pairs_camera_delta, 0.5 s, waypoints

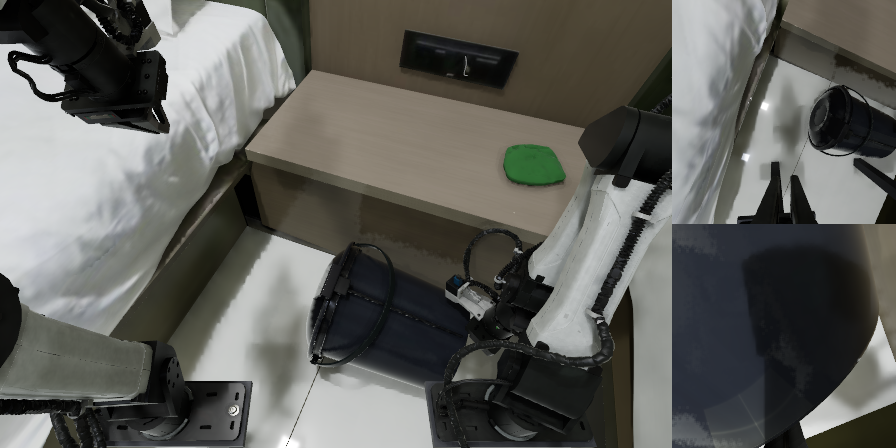R 292 228 734, -8 50 86, 78 -50 36, 0. L -229 -128 457, 9 27 96, 100 -6 -8, 8. Camera 914, -1 -60 -80

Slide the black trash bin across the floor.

R: position x=-48 y=-20 z=+12 rotation rx=+3.7 ry=-14.3 rz=-9.4 | L: position x=+48 y=+15 z=+70 rotation rx=-7.3 ry=-3.0 rz=-8.1 grip=-8
